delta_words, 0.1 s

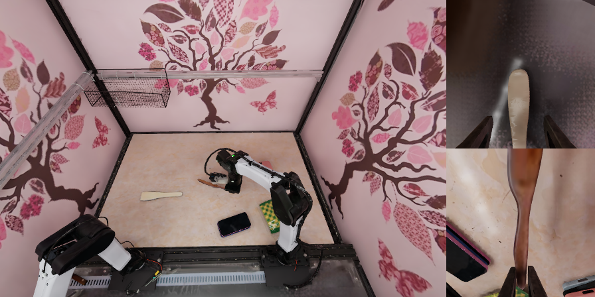R 54 804 403, 1 100 0, 25 0 97, 11. L -495 869 -91, -24 97 -8, -37 -1 93, 53. Camera 893, 0 77 64, 100 0 0

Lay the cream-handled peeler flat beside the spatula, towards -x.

R right 0 tipaway 0 close 11 L left 3 down 14 ccw 1 close 1
